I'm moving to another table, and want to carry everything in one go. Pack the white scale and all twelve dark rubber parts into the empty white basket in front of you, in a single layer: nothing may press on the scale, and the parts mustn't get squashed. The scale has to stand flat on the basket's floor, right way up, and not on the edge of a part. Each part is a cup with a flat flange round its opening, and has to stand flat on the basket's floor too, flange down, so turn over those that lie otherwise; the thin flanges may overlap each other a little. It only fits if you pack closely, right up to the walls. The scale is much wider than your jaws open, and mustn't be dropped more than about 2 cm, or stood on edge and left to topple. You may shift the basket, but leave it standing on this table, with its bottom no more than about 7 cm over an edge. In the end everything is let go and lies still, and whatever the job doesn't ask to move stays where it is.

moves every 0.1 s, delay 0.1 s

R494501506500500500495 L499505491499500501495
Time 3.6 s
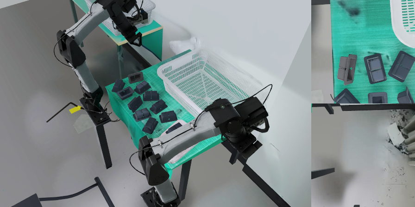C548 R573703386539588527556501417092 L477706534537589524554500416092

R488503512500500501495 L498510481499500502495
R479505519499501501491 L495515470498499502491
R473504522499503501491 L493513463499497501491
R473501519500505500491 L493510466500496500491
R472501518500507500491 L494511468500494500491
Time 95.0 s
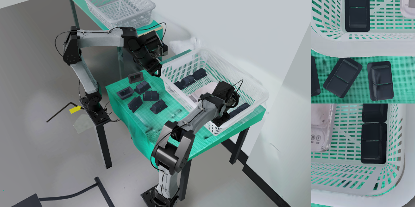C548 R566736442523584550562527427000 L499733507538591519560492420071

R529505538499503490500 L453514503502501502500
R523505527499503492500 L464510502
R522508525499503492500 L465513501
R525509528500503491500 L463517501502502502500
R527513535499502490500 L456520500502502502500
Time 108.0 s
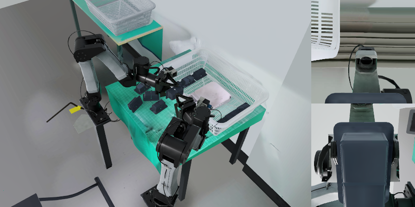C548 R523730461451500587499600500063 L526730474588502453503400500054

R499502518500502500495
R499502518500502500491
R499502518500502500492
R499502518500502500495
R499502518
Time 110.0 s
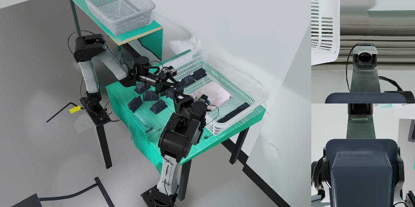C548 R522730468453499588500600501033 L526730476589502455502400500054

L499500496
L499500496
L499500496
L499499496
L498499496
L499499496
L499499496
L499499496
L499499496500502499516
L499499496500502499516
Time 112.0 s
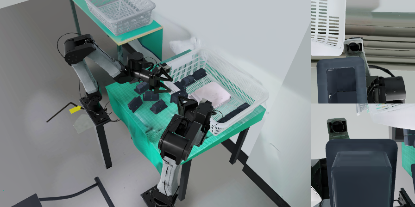C548 R528736465455511589495599485033 L518731482589508455509400500069

R529475508497496475500 L471509520519505511500
R532474509498495471500 L477497522523506506500
R535478511497496470500 L479493524525507504495
R537486513495496470500 L481495526526508505495
R539496514492497472500 L481498527526508506491
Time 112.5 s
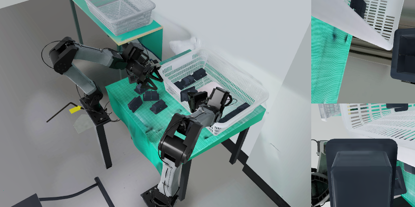C548 R539731467457538582513592464034 L505739491580542457540409486066

R541502513489498473500 L483500528527508506491
R543501513488498473500 L483506531527506508491
R544501513488498474500 L482511534527505511494
R543502513487498474500 L481512536526504513500
R542505511485499475500 L480513537525504515500
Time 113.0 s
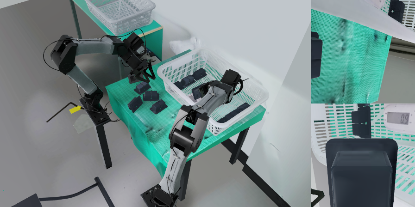C548 R553731472468564569536576446034 L496740501567565465553424462052

R538510509484499476500 L478514537525504516500
R534514507483499477500 L477515537524504517500
R524521504482499479500 L476516537524503518500
R516526503481499480500 L475516537523503519500
R508531500479499481500 L475518534522502521500
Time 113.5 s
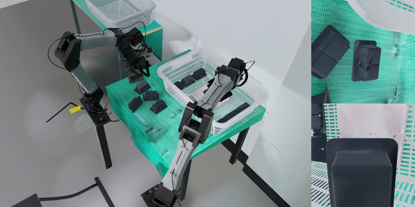C548 R566735475487585551551550430034 L488744513550585482565450442052

R506534498479499481500 L476520533522501521500
R506536495479500482500 L480524527521501521500
R506534493481500484500 L484525521519501520500
R507527493484500487500 L488523514515501517500
R507522493488500492500 L489521510511500514500
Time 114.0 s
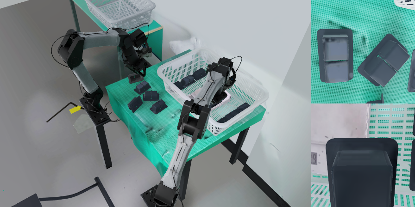C548 R566748474503596528558521421034 L482750522530595504571480432052

R506518494492500496500 L489520506508499512500
R504515494494500498500 L490519503506499510500
R502514495494499500500 L490518501504498509500
R501515494494499500500 L490517501503498508500
R502516496495499501500 L491517500502498507500
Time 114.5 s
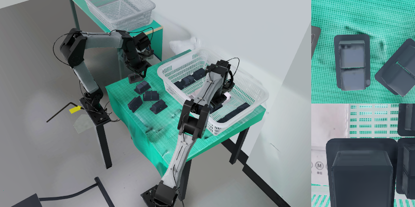C548 R567753473507598519558512420034 L482753524522597513571493430052

R502513495495499501500 L491517499502498507500
R502513495495499501500 L492516499502498507500
R502511496496499500500 L491515499501498507500
R502507498 L491513499501498506500
R501504498 L491512498500499505500
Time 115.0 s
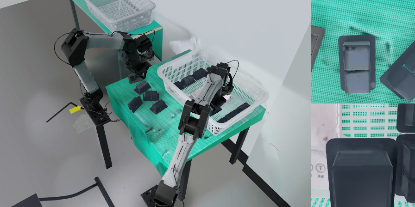C548 R567757472505599515558509419034 L481755525519597516572498430052

R501504498 L492512498500499505500
R501504497 L492511498500499504500
R502504497 L494509498500499503500
R501504498 L496505499
R500504498 L499502500
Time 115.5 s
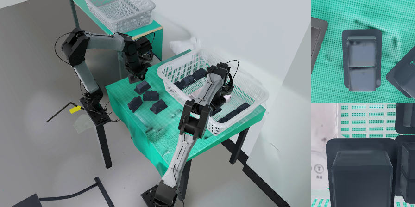C548 R567758472505599514559508419034 L480758524515598516572500431052

hold
hold
hold
hold
R499509497499499502500 L502511502
R499518494497499505500 L504521505
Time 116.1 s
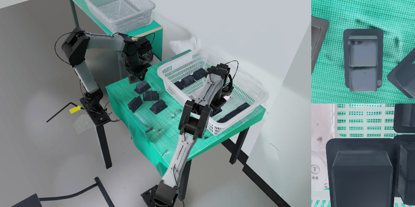C548 R567759472505599513559507420034 L480758525515597517572500431052

R498522493497499505500 L503530506
R498522495498500505500 L502532506
R496522496498500504500 L502530505
R495518499500500503500 L501529505
R495518499500500503500 L500523504
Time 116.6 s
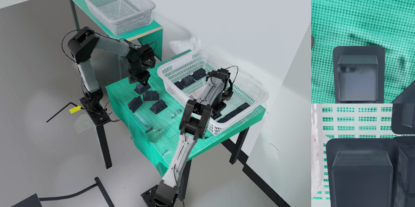C548 R568766470504599510560506420034 L483770527516597517572500431052

R494515499500500503500 L498518504
R494511501 L498513504
R494511501 L499511504
R494508500 L498507503499500501495
R495503500 L498503503499500501495
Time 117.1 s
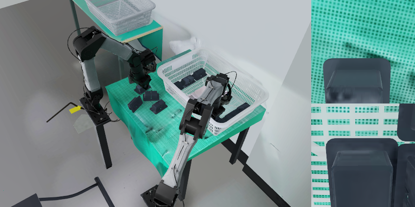C548 R568772470503600509560506420034 L484777527515597517572501431050

R495503499 L498501503499500500491
R495502500 L498500503499501500491
R495503499 L498500503499501500491
R495502500 L499500502499501500491
R495502499 L500499501499501500491
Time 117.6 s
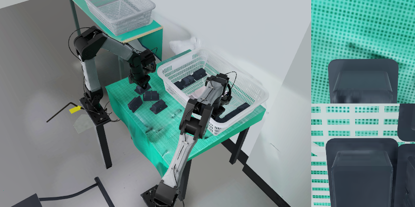C548 R568772470503599510560506420034 L483778528514598517573501431036

R496502499 L500499501500501500491
R496502499 L500499501500500500495
R496502500 L500499501500500500495
R496502500500500503514 L503489503502500496495
R496502500500500502513 L506478505505500493506
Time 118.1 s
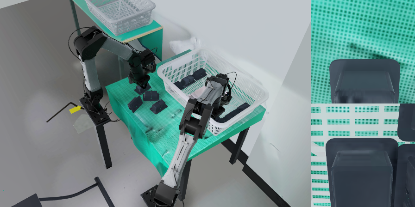C548 R568773470503599510560506420036 L483778528514598516572501431034

R499500500500500501508 L506464504505500493500
R502499500 L506452503504500494500
R504498500 L508452504504500494500
R505492501501501497500 L513448507505500493500
R505487503502501496500 L510447505504501494500
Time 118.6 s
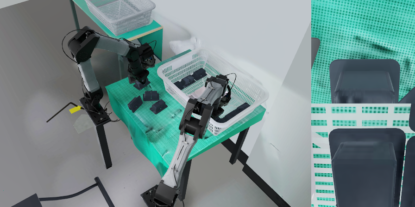C548 R566773470499599510560509420046 L482767528516597517572501431034

R505481504503501496500 L509444505503502495500
R505480504504501496500 L510453505504502494500
R506464506507501494500 L513444504504502494500
R507448507511500492500 L513433500502503496500
R511443511513500490500 L527436498503503494500
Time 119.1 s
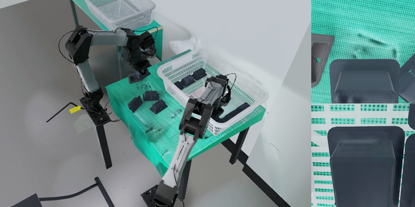C548 R566773469499599510559509420046 L483750528514598516571501430034

R515442513514500487500 L540451496503504493500
R517451513513500487500 L542470489501504497500
R514465508509500489500 L529482491
R517475508508500488500 L532486491501500496500
R522482510508499485500 L536489489501499496500
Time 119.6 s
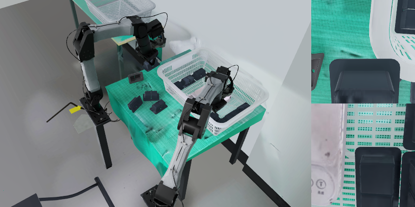C548 R569761475508597524560514421046 L495735527519597516566500425034

R525485512508499483500 L544491486501500497500
R520483507505499485500 L534493489
R521482507505499485495 L534492490501498497500
R525482510506499484495 L537491490502498497500
R527485511507499482491 L544491488502499497500
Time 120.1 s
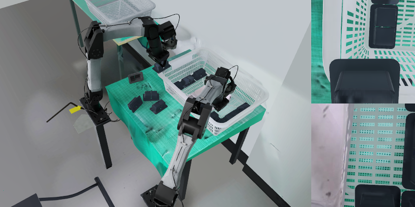C548 R576763480521592532563512423043 L510735523521597515564498424034

R522486507505499485491 L533493489
R521488505503499486491 L533493490502499497500
R524486509505499484491 L537492490502499497500
R527490512506500482491 L544492487502499497500
R521495505502500486491 L534495488
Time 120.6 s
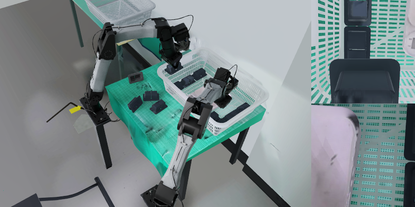C548 R584762487536583542566510425027 L525734519522596514563497422034

R521498503501500487491 L531504489501499499500
R523502506502500486491 L531510490501500499500
R524508506502501486491 L535516489501500500500
R521516502499501489493 L523527490500501502500
R518522499496501493495 L511533493500501503500
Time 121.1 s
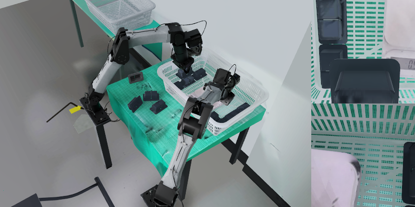C548 R590760493548572551568507427010 L538741516521597513561498421034

R516522499496501495495 L503536497500500503500
R514514500497502496495 L499531496500500504500
R516511503499502496500 L495534498500501503500
R517507506501501495500 L494535501
R517504506501501495500 L491529500
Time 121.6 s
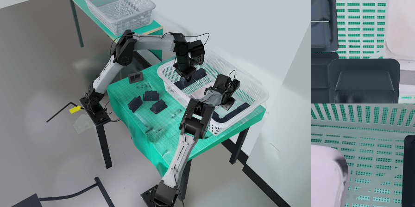C548 R593770493548573548568503427000 L540755516518598512561499420034

R517507507500501496506 L494509500
R517507509501501496500 L499495500
R514504508501501496500 L502490500501500497500
R508500508501501496500 L501490499501500497500
R504494512501501496500 L501490499501500497500
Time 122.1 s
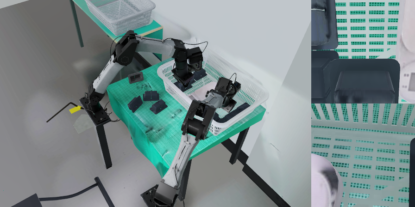C548 R596777495549573547568502427000 L537763516515598512560501420034

R505489511502501496500 L501490499501500497500
R503490510501501496500 L501490499501500497500
R500493510501501496500 L501490499501500497500
R498495511501501497500 L501491499
R496496511500501497500 L501494499
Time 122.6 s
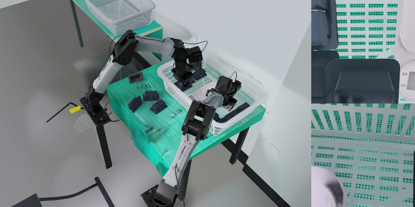C548 R597776497550572548568502427000 L537761516516598512560500420034

R496495512501502497500
R497494512501502497500
R499494510501502497500
R498494509502501497500
R497494509502501498500
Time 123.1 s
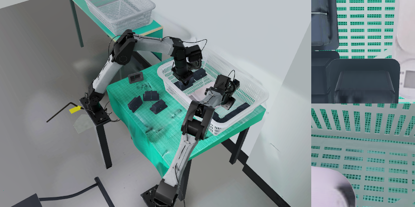C548 R596776499551573546567500426000 L538760516518598512560499420034

R497494509502501498500
R497494509502501498500
R497494509503501498500
R496495508
R495496507
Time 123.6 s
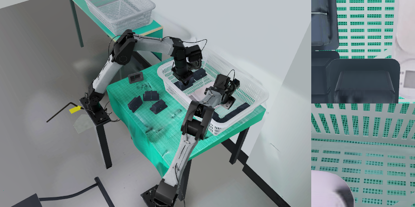C548 R596776499552572545566499425000 L538760516518598512560499420034

R495497507
R496498506
R497499504
R497500502
R498501501
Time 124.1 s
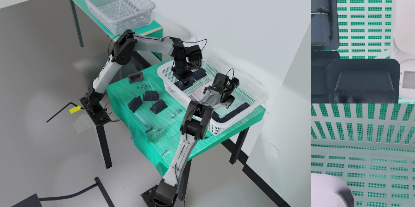C548 R596774500554570546566499424000 L537760516518598513560500420034

R498502501
R498502501
R498502501
R498501501
R498502501
R498502500
R498502500
R498502500
R498502499
R499502499
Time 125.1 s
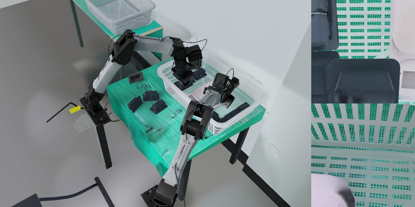C548 R596774501554570547566500425000 L537760516518598513560500420034

R502500495 L498508500497500499500
R505498490 L496516500493500498500
R506487491501499499500 L494521498491501498500
R506473492502499498500 L493518499491501497500
R504453492504499497500 L495513500493501497500
R503436491505498495500 L496509499495502498500
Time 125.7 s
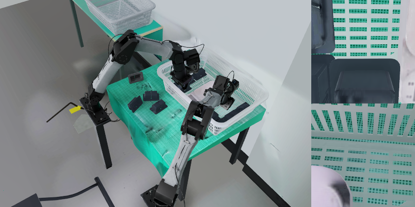C548 R595777500551571548567502426000 L536769517518598508561495421034

R506437492505500494500 L499501498497502497500
R501438483502498495500 L500499498498502498500
R494447471498496497500 L500500498
R490452462495494499500 L501500498500502499500
R498456470497496497500
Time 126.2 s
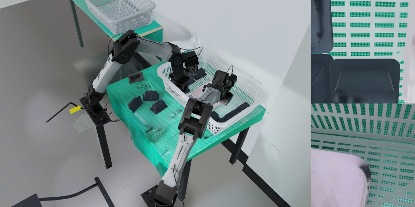C548 R588765497543572554573507432000 L535772517519598506561493421034

R498455471497495497540 L500502497
R496457465496494497540 L501504497501502501500
R492457460494493498540 L500505496
R499458468497496496525 L500505498
R500456469498495496514 L501507496502501502500
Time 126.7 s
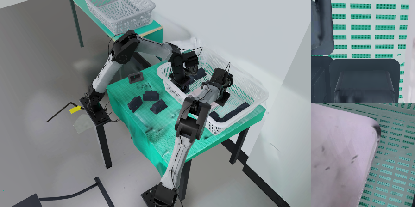C548 R579756489532578553581507441055 L535772517519598507561494421034

R496459463496494498500 L501509495502501503500
R492460458495493499500 L501511495503501503500
R499462468498495496500 L501511496502501503500
R499461468498495496500 L501511497502500503500
R495465462496494497500 L502512497502500503500
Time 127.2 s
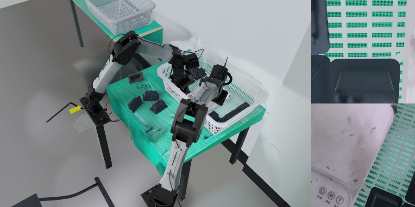C548 R570747481521582553587509451063 L536773516517598510560497420034

R491466457495493498500 L503512497502500503500
R498467466498495497500 L503510497
R498468466498494497500 L504506498
R494472461496493498500 L504503499
R490472456495492498500 L504502499
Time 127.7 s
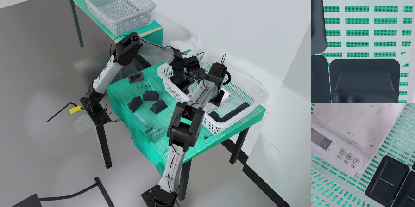C548 R561740471510586549591512461063 L535775515515598512560501420034

R497473465498495496500 L504503498
R495474465498494496500 L504503498
R491479461496493498500 L504502499
R486481455494491499500 L504501499
R494481466498494497500 L503500499
